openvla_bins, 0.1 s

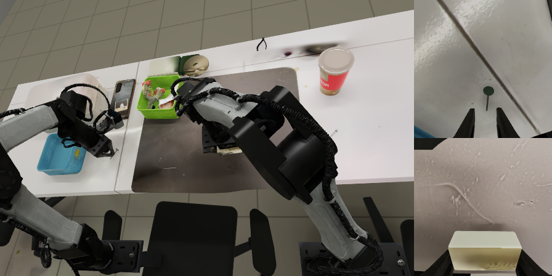R 61 26 757, 29 45 85, 96 -16 -24, 68. L -326 45 889, 29 45 85, 76 43 -48, 24. Camera 717, -28 -43 -86

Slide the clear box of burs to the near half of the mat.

126 131 128 129 130 131 172 128 128 128 128 128 128 65
